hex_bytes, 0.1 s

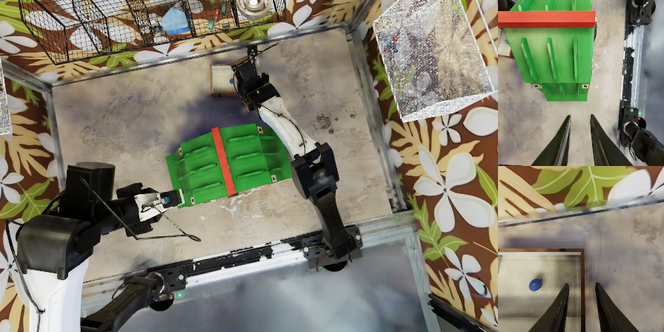R 12 829 373, -2 79 61, 100 0 3, 35. L -203 584 -40, 41 90 12, 27 1 -96, 27. Camera 867, 0 100 8, 100 0 0

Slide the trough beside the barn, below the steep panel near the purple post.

8027FB80A800800800A00800800800800800800B2D
